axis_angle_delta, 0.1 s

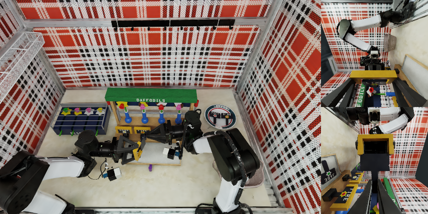R 278 -23 203, -13 99 0, 2 0 100, 13. L 204 28 206, -6 -100 0, -1 0 -100, 77. Camera -130 -72 877, 64 1 -77, 0 -100 -1

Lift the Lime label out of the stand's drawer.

right gripper: 0.0
left position: 1.0 -0.4 -0.3; rotation: 0.33 0.67 0.66 0.6; gripper: 3.6
